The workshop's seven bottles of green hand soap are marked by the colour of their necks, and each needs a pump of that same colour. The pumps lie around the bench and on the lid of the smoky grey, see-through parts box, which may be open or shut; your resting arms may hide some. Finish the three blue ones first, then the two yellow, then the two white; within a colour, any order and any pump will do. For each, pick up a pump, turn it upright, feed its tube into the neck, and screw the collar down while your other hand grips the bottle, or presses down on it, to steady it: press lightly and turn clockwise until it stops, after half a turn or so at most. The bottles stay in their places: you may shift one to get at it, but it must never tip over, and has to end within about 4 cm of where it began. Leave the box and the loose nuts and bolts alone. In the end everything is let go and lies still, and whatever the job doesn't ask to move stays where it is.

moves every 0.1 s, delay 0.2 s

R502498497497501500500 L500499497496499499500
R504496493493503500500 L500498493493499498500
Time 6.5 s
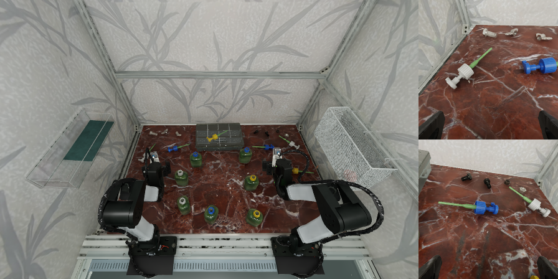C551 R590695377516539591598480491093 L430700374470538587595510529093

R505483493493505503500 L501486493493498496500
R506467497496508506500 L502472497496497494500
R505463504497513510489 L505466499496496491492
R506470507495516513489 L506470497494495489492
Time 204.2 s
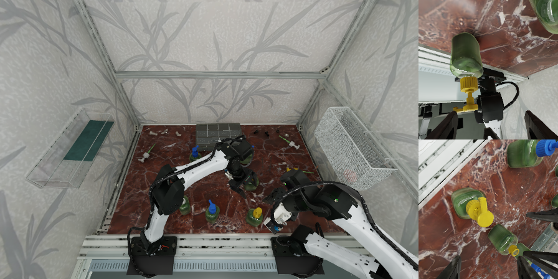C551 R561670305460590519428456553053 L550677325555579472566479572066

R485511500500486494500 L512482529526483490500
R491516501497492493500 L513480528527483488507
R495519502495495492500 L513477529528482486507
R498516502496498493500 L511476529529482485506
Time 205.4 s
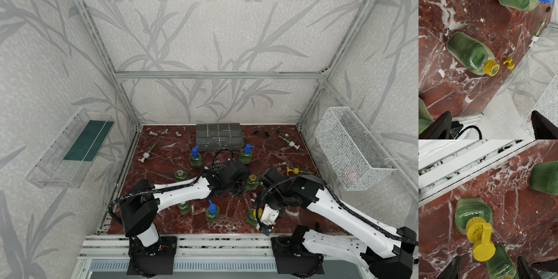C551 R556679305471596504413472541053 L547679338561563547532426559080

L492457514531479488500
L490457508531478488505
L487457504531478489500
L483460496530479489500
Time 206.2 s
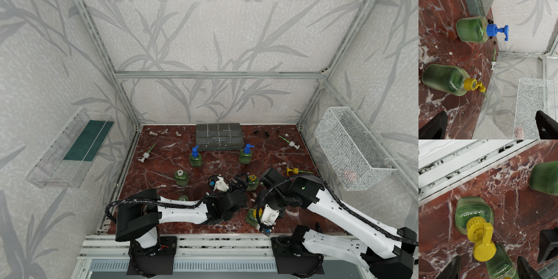C551 R556679305471596505413472541053 L541674333546528584517404522087

L474480478520484493500
L475489476517485497500
L475497474515485501500
L479504474513487508500
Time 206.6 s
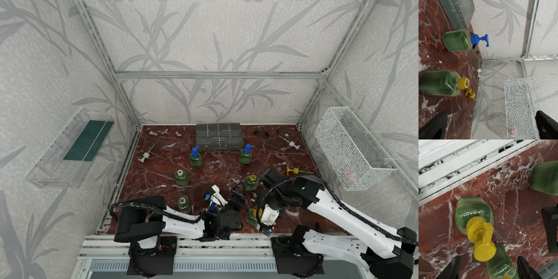C551 R556679305471596505413472541053 L536672324539509592515401503087

L481511476511488514500
L486514473509491517500
L489516469508493519500
L491512476506495515500
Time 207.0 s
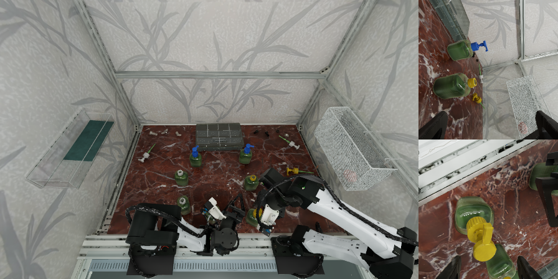C551 R556679305471596505413472541053 L533676316534503594527404493087

L496509476506496514500
L500506475506497513500
L509508472508499515500
L516508471508501517500
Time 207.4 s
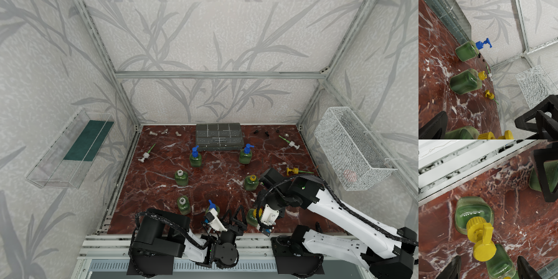C551 R556679305471596505413472541053 L532681306533502595545412486087

L518509477509501518500
L517509481510502519500
L517510482510503520500
L518511483511504520500
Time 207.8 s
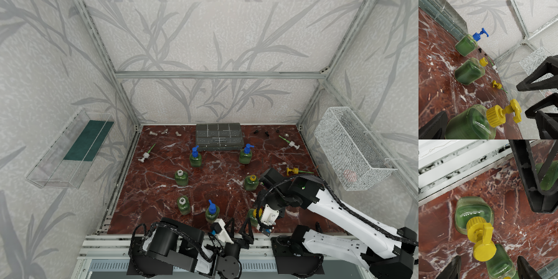C551 R556679305471596505413472541053 L539685297537500593560423477087

L518511483511505521500
L518513483512506522500
L514517485513507524500
L511519487513507525500
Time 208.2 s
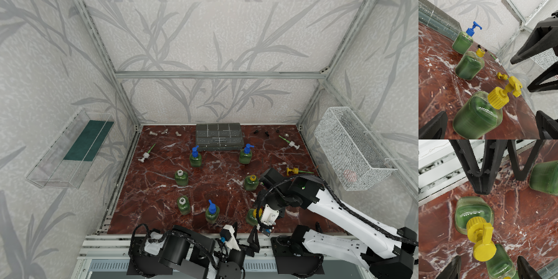C551 R556679305471596505413472541053 L544689293540499591573441467087

L509517490513508524500
L509515491512509522500
L508513492510511520500
L505515494510513520500
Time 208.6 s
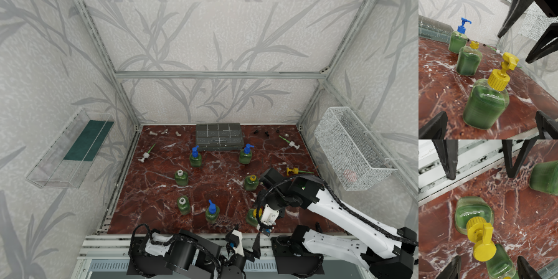C551 R556679305471596505413472541053 L546694291547500588583465456087

L503520496510515520500
L502521497509516519500
L509520502508517516500
L514519509507516514500
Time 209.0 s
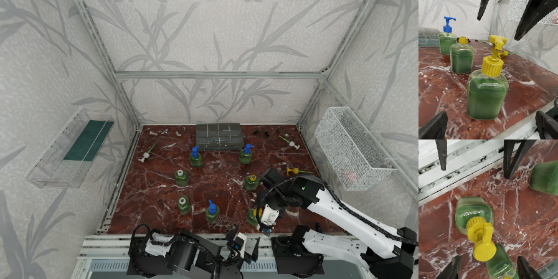C551 R556679305471596505413472541053 L547699289558502581581485443087

L517519518505511511500
L516518521503507508500
L513516518502504505500
L514511515501503501500
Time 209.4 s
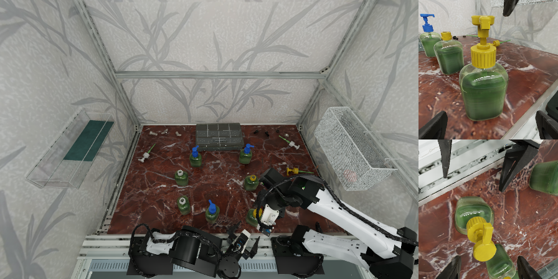C551 R556679305471596505413472541053 L550704294566507575575498434087

L515506511
L514503510
L512500509500500497500
L508499506500500497500
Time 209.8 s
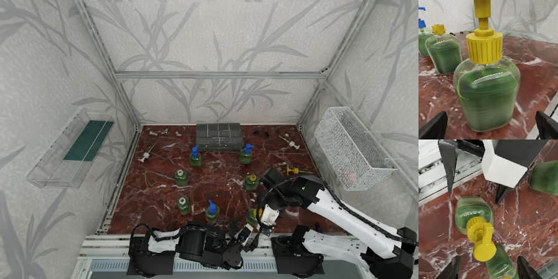C551 R556679305471596505413472541053 L553709300567509573574502432087

L506499506500499497500
L505499507501498497500
L505499509501497497500
L505498509501497496500
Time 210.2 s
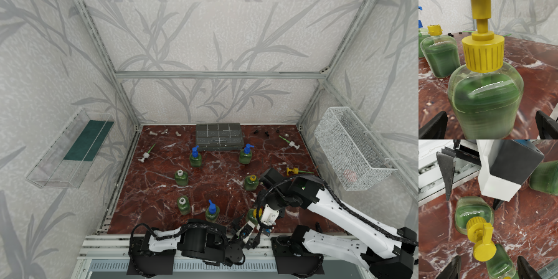C551 R556679305471596505413472541053 L555708302567509573574501432087

L504497508500497496500
L503497506500498496500
L503497503500499496500
L502498502500499497500
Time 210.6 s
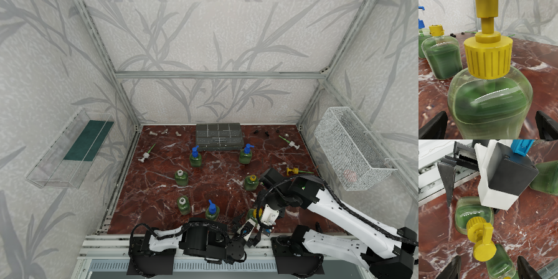C551 R556679305471596505413472541053 L556709304566508575575501434087

L502498501500499497500
L502498501500499497500
L502498501500499497500
L501498501500499497500
L500497501500499497500
L500497501
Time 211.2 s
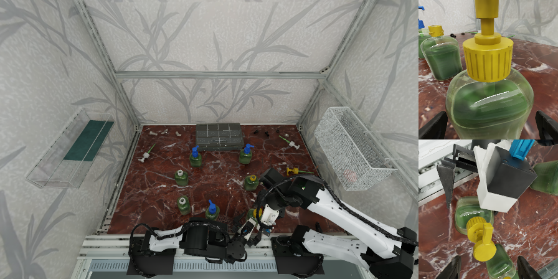C551 R556679305471596505413472541053 L556709304566508575575501434087

L500496501
L500498501
hold
hold
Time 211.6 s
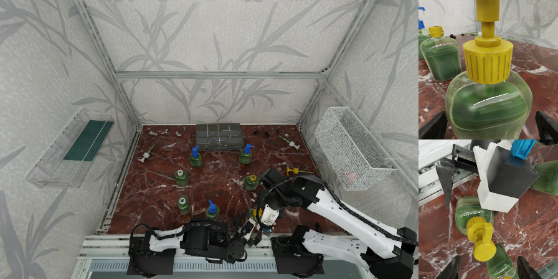C551 R556679305471596505413472541053 L557708304566507575575498434087

hold
hold
R499505500498501498500 L499503501
R499510500495503495500 L499506501500500502500
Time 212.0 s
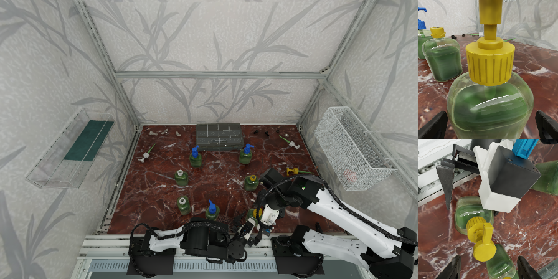C551 R556679305471596505413472541053 L556708305565506575576498435087

R500519499492503492500 L499508501
R500524499490503489500 L499508501500500503500
R500519498492503491500 L500507500
R500515499493502493500 L500504500
R500513499494502494500 L500503500
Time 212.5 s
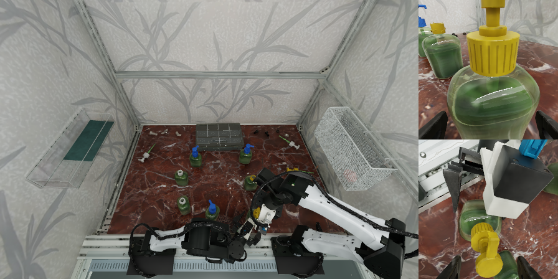C551 R556684305479598498412482544053 L556710305565507576576500435087

R501515499493501493500 L500503500
R501513498494501493500 L500503500
R501512498494501494500 L500503499
R501510498495501495500 L500503499
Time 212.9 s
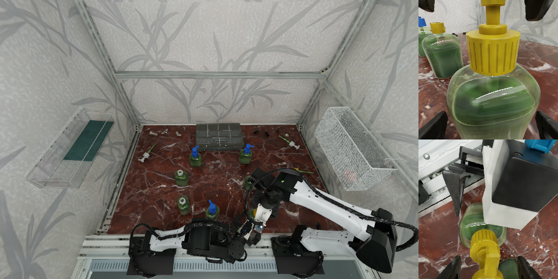C551 R556688305486599492411491545053 L556710305565507576576500435087

R502511499495502494500 L500503500
R502511498494501494500 L500502499
R502508498495501495500
R502505498497501497500
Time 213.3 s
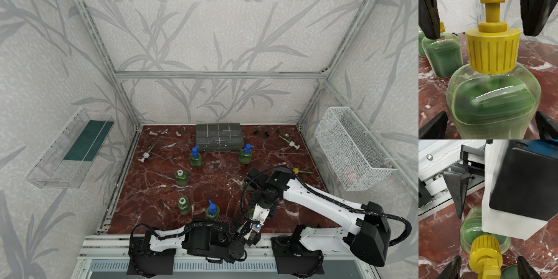C551 R556691305491599488411497545053 L556711305565508576576501435087

R501502498
R501501498
R502501498
R502501498
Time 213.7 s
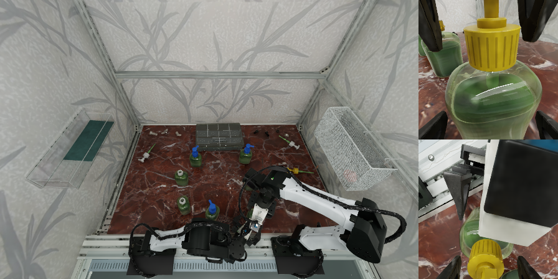C551 R556692305492599487411499545053 L556711305565508576576501435087

R502501498
R502501498
R502501498
R501501498
R501500498
R501500498
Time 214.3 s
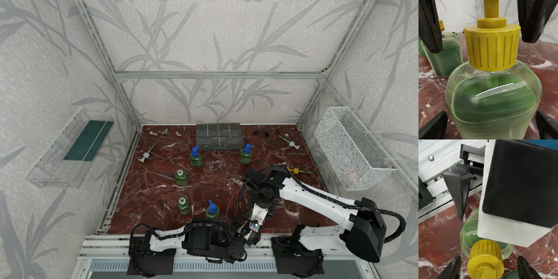C551 R556692305493599486411500545053 L556711305565508576576501435087

hold
hold
hold
hold
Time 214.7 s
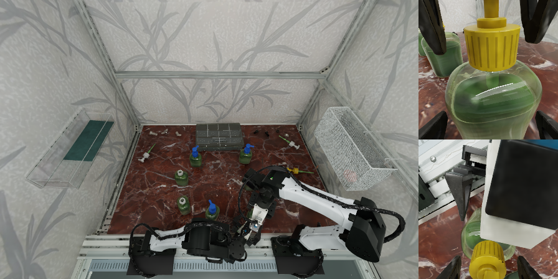C551 R556692305493599485411501546053 L556711305565508576576501435087

R500500499 L500500500500500499460
R501500499 L500500500500500499460
R501500499500500500465 L500500501500500499474
R501500499500500500465 L500499500500500499476
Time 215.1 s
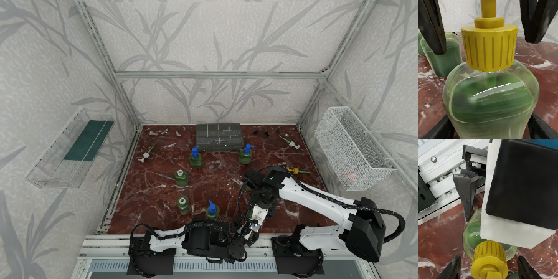C551 R556692305493599485411501546053 L556711305565508576576501435069

R501500499500500500481 L500500500500500499476
R501500499500500500488 L500500500500500499476
R501500499500500500488
R501500499500500500488
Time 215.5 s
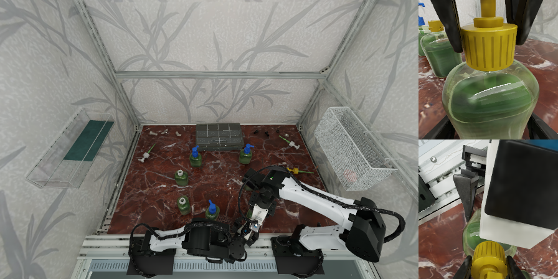C551 R556692305493599485411501546032 L556711305565508575576501435069

R501502499499500499490
R502504499498500498490
R502504499
R501504499
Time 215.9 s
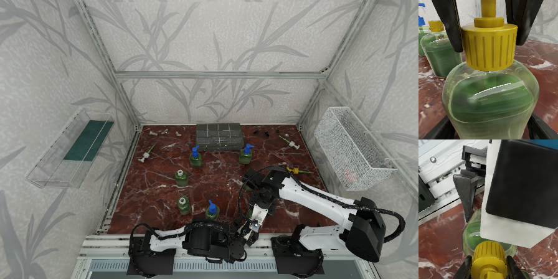C551 R556692305493599485411501546032 L556711305565508575576501435069

R501503499498508498490
R501503498498516498490
R501503499498523498490
R501503499498527499490
R501503499498529499490
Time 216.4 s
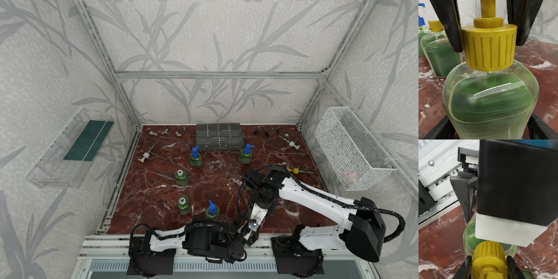C551 R556692305492599486416502555032 L556711305565508575576501435069

R501503499498530500490
R501503499498531500490
R501503499498531500490
R500503499498531500490
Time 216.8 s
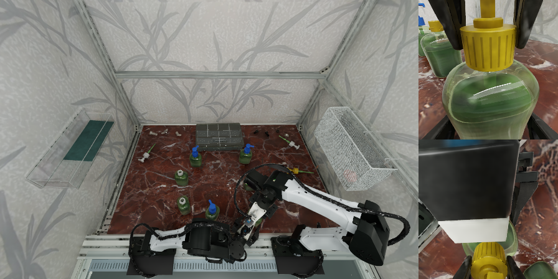C551 R555692304488599488434501575032 L556711305565508575576501435069

R500503499497531499490
R500503499497531500490
R501503499498531500490
R501503499498531500490
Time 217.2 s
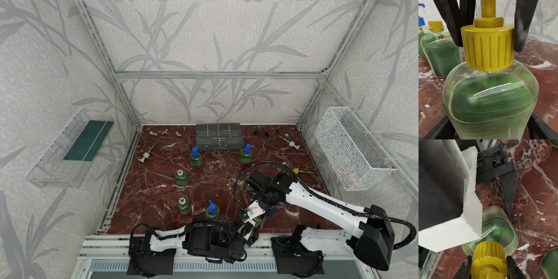C551 R555692304485599491455501589032 L556711305565508575576501435069

R501503500498531499490
R501502500498531499490
R501502500499532499490
R501502500499532499490
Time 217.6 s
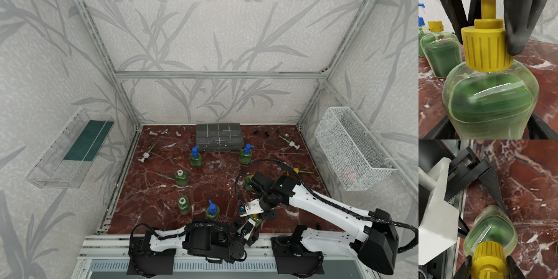C551 R555692304482598495483502598032 L556711305565508575576501434069

R501502501499532499490
R500502501499532500490
R500502501499532500490
R500502501499532500490
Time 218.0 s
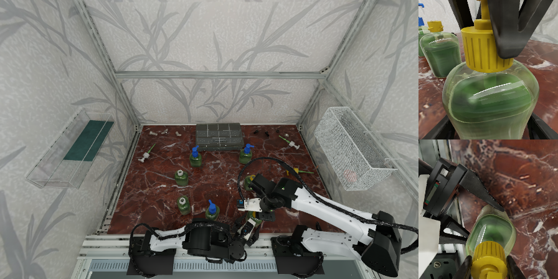C551 R555692304482598500515502599032 L556711305565508575575501434069

R500502501499532500490
R500502501499532500490
R500502500499532501490
R500502501499534501490
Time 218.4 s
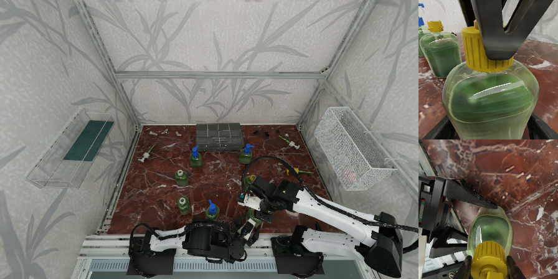C551 R555693305483598504538502592032 L556711305565508575575501434069

R500500500500500500490 L500500500500500500490
R500500500500500500490 L500500500500500500490
hold
R498500502
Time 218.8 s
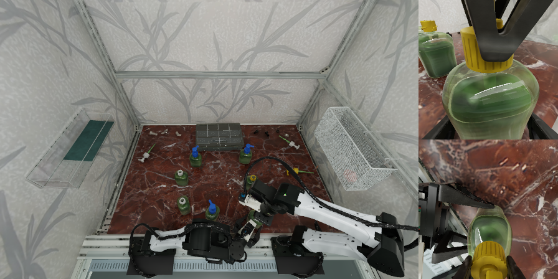C551 R555692303485599506547501588032 L557711303568508573573500432069

R498500502
R498500502501500501519
R498500502501500501519
R498500502501500501515
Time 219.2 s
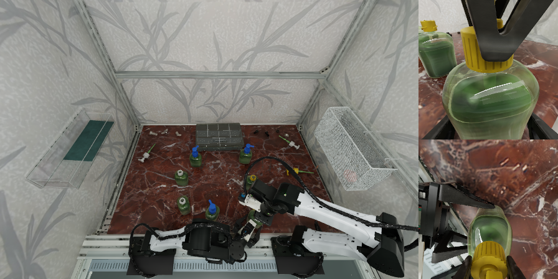C551 R555692303486599506547501588035 L557711303568508573573500432069

R495498504
R495498504
R495498504
R495491504504500506500
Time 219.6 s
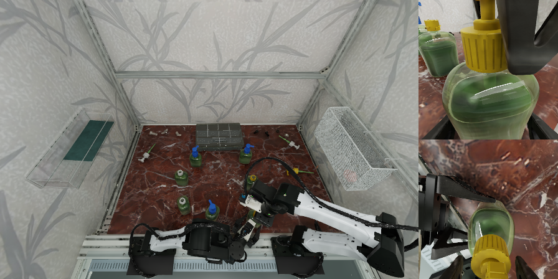C551 R556693302487599505547502588049 L557711304567508574574499433069

R495485504507500509500
R497474501509499514500 L501500499501501501524
R499468499511498516500 L501500499501501501524
R503465495510493514500 L501500499500501501520
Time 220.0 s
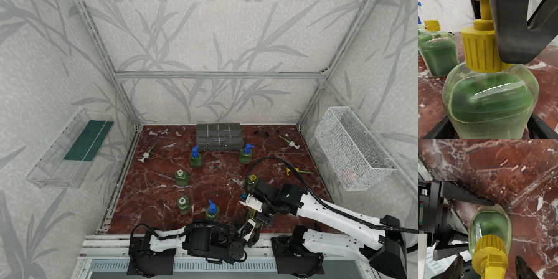C551 R556689303480597510547500588050 L557711304567508574574499433071

R507466492508489511500
R512468505508489504500 L501500498
R515467519509491499500 L501500498
R515472524509493496500 L501500498
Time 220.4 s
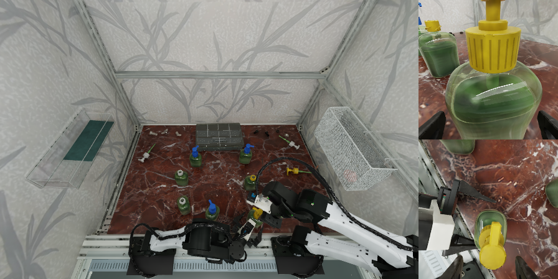C551 R557681302467593518543498590050 L557711304567508574574500433091

R516480527508492492500 L500494497500501498500
R518487530507492490500 L500487495500502496500
R519488534507493489500 L499481495500502495500
R521490536507493488500 L494481491500503496500
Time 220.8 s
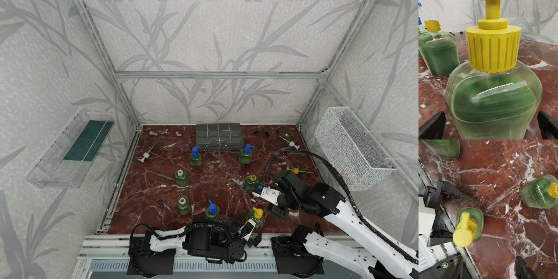C551 R563674310470592524542490590050 L557711304567508574574500433091

R523492537507492487500 L492479486500504497500
R525494540507493486500 L490481482500506497500
R519494530507493489500 L494483484500505497500
R520495531506493489500 L493487484500506499500
